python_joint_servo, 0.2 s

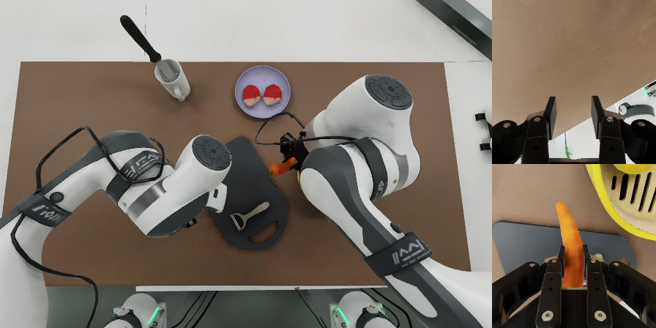R joints 10 14 12 -103 14 111 69, 531 -119 138, -17 20 -97, -78 -63 0, 24. L joints 20 19 -63 -107 23 81 12, 400 213 129, -35 46 -82, -85 -52 7, 38. Camera 459 6 746, 12 0 -99, -1 -100 0
right.servo_j([0.173, 0.242, 0.214, -1.792, 0.247, 1.937, 1.207])
right.gripper.move(0.024)
left.servo_j([0.346, 0.338, -1.102, -1.875, 0.400, 1.413, 0.215])
left.gripper.move(0.038)

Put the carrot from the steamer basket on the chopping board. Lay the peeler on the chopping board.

right.servo_j([0.239, 0.341, 0.250, -1.707, 0.225, 1.986, 1.340])
right.gripper.move(0.000)
left.servo_j([0.590, -0.055, -1.108, -2.111, 0.278, 1.569, 0.512])
